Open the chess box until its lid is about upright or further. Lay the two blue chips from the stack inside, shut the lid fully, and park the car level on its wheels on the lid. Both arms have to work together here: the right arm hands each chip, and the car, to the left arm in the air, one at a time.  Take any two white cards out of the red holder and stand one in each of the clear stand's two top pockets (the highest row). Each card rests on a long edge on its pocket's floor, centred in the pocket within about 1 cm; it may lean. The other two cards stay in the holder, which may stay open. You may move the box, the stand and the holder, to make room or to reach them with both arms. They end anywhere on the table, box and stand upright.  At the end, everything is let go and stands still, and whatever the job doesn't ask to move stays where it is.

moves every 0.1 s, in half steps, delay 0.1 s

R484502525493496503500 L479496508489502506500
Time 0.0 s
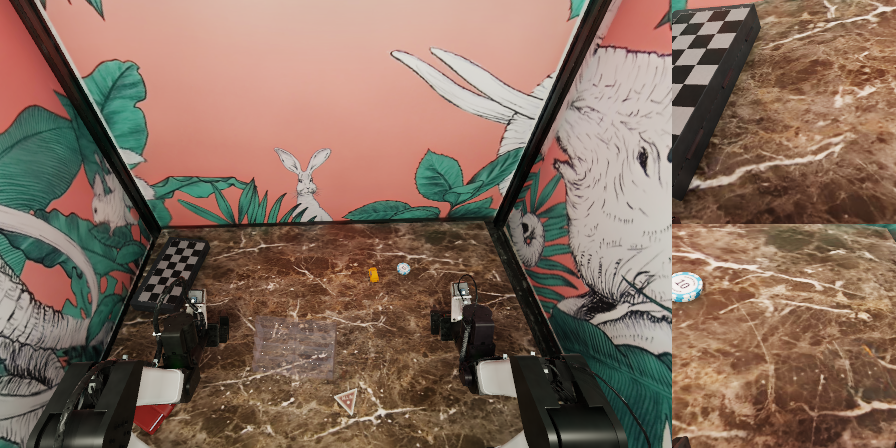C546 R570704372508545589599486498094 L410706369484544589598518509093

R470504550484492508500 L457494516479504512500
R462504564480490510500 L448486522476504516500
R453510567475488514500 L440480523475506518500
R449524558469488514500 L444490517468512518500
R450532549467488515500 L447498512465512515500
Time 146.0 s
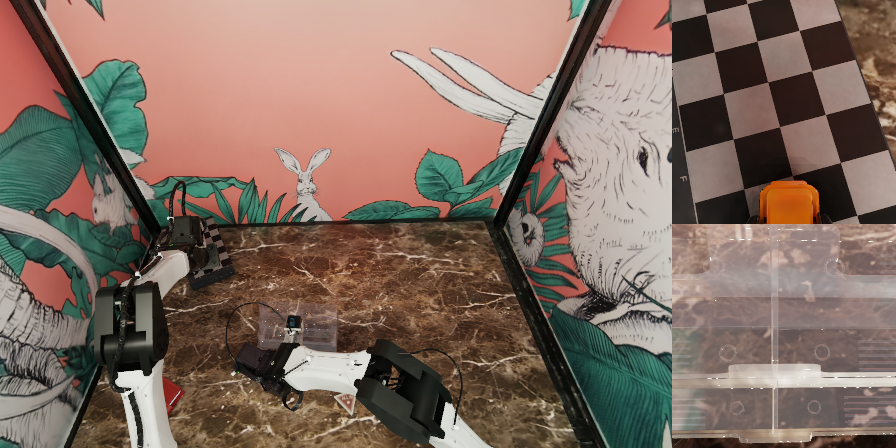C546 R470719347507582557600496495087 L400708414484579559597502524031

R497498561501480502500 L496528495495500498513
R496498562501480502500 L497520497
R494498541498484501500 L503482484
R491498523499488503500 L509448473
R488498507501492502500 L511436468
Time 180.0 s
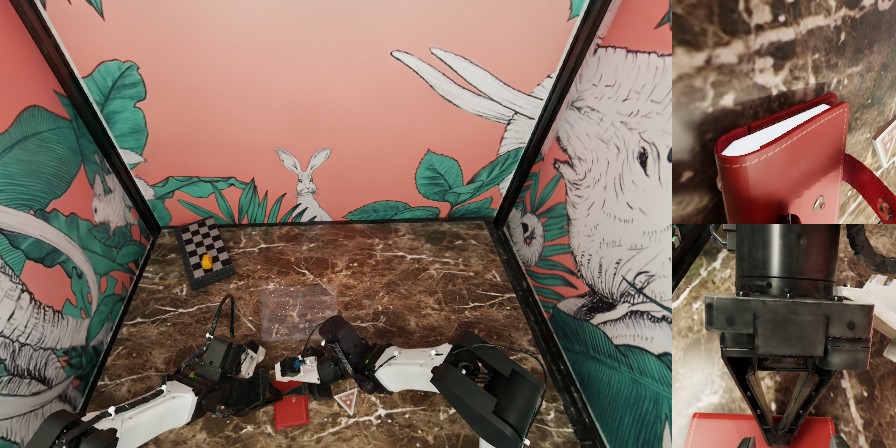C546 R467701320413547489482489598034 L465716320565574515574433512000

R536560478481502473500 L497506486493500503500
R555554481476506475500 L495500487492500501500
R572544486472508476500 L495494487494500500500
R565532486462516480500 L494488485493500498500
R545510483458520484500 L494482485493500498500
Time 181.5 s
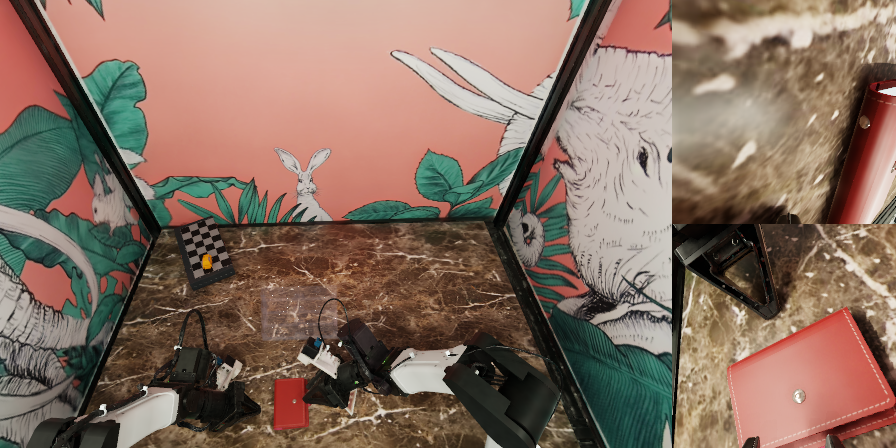C546 R479707318418555487520549585030 L453721314570570511568429519000

R515500477444530489500 L511500513515508488500
R514500480444530489500 L506500511511504496500
R512498481444532489500 L501500508508502499500
R512498481447532490500 L500500506506502500500
R512498481447532490500 L498500505
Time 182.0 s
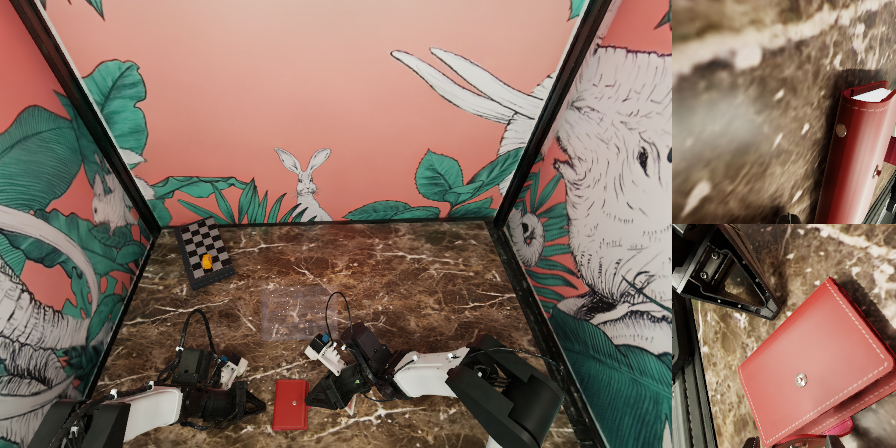C546 R481708317418556486537570561030 L455721315574566512564425514000

R511498483447530490500 L498500505
R509498484447530490500 L498500505
R509500484448530492500
R511504483447530490500 L500500504
R509504484450530491500 L500500504
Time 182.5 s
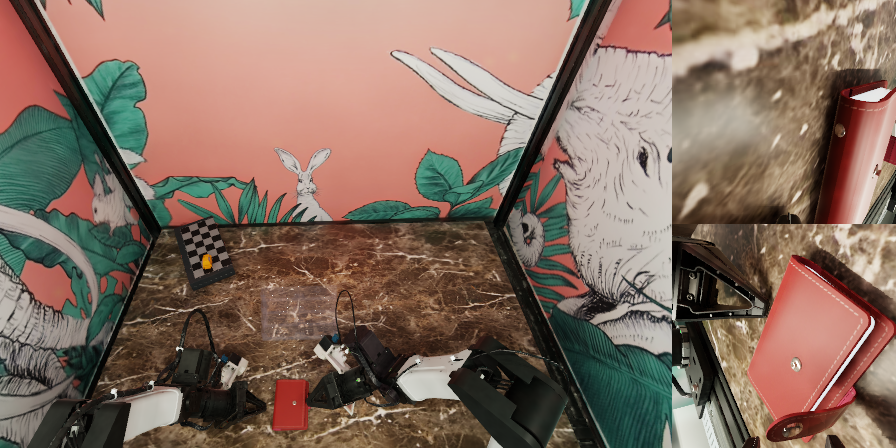C546 R482709316418555486550581531030 L455721315574566512564425514000

R506514487461522493500 L500500504
R504522488473516495500 L498500505
R502528489481508496500 L498500505
R504534488485504495500 L498500505
R507534489488504492500 L500500504
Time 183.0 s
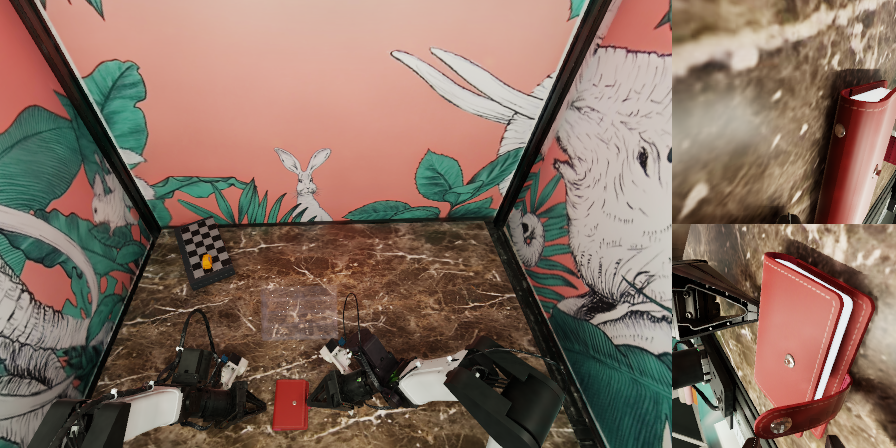C546 R481710316416552486550585515030 L455721315574566512564425514000

R508538488489504489500 L500500504
R510540488491504488500 L498500505
R511544489491504488500 L498500505
R512544491493504488500 L498500505
R512540491493504488500 L500500504
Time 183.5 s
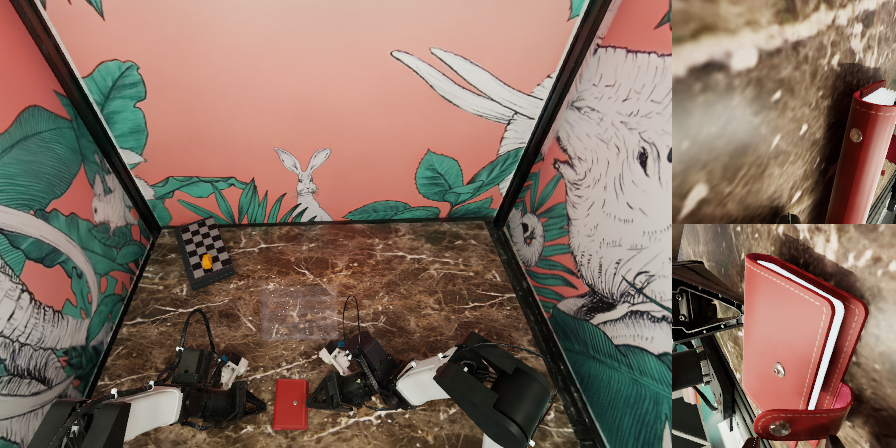C546 R481712316415551485549586515030 L455721315574566512564425514000

R515538488491504486500 L500500504
R515536488490504485500 L498500505
R513528489491504486500 L498500505
R510524492493504488500 L498500505
R510524492493504488500 L500500504
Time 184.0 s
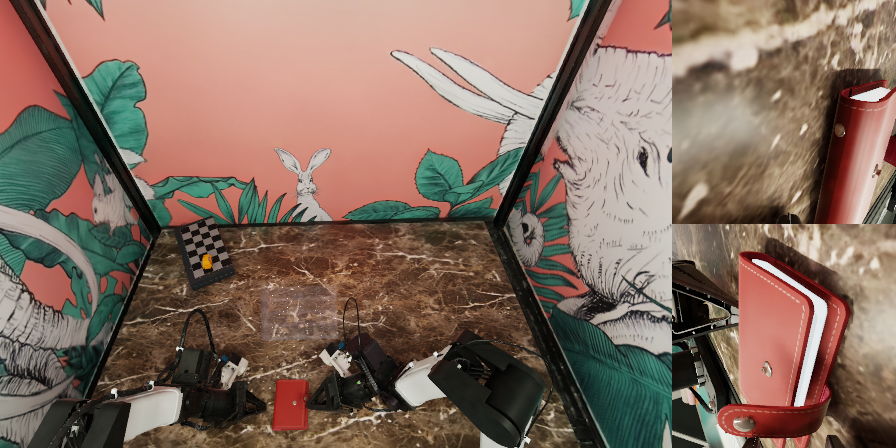C546 R481714316416552486550585513030 L455721315574566512564425514000

R510522492494504489500 L498500505
R508518493495502491500 L498500505
R505512492 L498500505
R504508494
R504508494 L500500504
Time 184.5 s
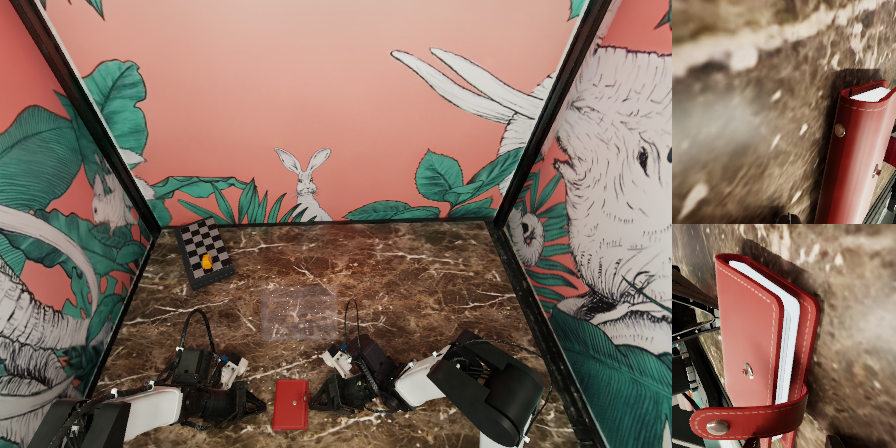C546 R482716316417554486553584511030 L455721315575565512564424513000

R504508494 L500500504
R503508492 L498500505
R503506492 L498500505
R504506494 L498500505
R504506494 L500500504
R503504497 L498500505
R503504497 L498500505
R503504497 L498500505
R503504497 L500500504
R503504497 L500500504
R503504497 L498500505
R503504497 L498500505
R503504497 L498500505
R503504497 L500500504
R503504497 L498500505
R503504497 L498504505
R503504497 L498506505
R503504497 L497506503
R503504497 L497506503
R503504497 L496506501
R503504497 L496506501
R503504497 L494506502
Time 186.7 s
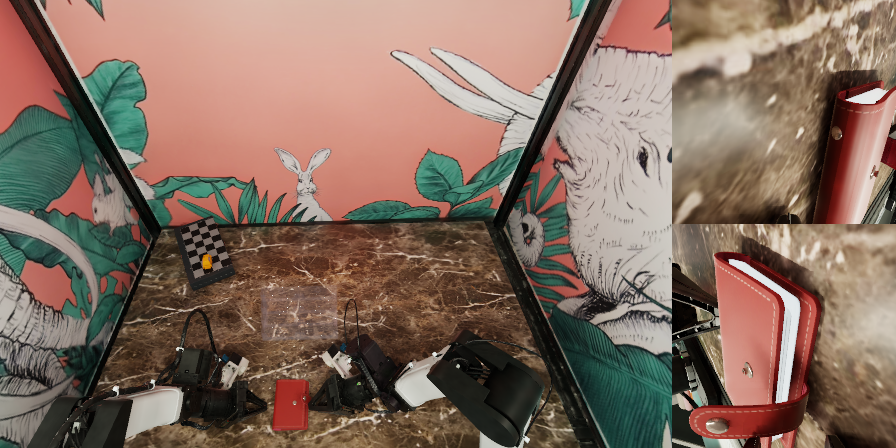C546 R482716316417555486553584511030 L456721316575565512563424513000

R503504497 L494506502
R503504497 L494506502
R503504497 L494506502
R503504497 L494506502
R503504497 L496506501
R503504497 L496506501
R503504497 L496506501
R503504497 L494506502
R500500489499508498500 L490500502503506503500
R497496482499518498500 L486492503503514503500
R496490478498526501500 L484486502501520504500
R492486486501534502500 L480478503501524502500
R487486505501530502500 L468460501504522499516
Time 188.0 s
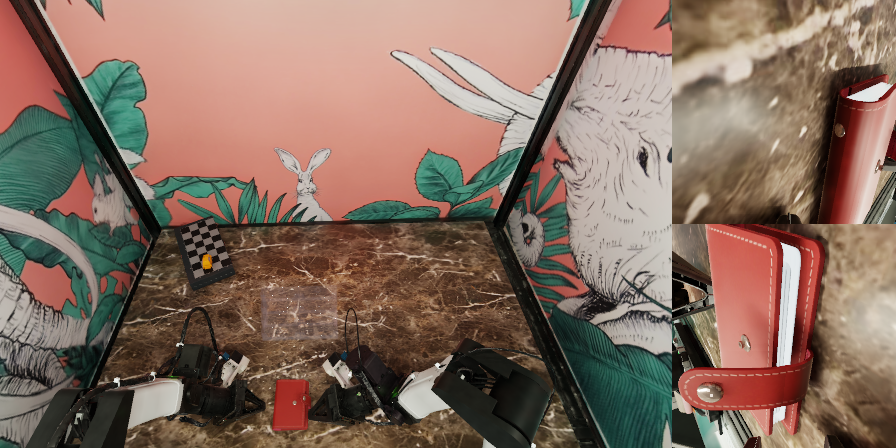C546 R482716310418556490556583507029 L453721316574567506566426509000

R480486516501522504500 L458442501506520493516
R479486523502516506500 L449424500508514488512
R477486524503512507500 L447416496507512485500
R474486523503510507500 L459416492507510480500
R477486524505508507500 L465418492507510480500
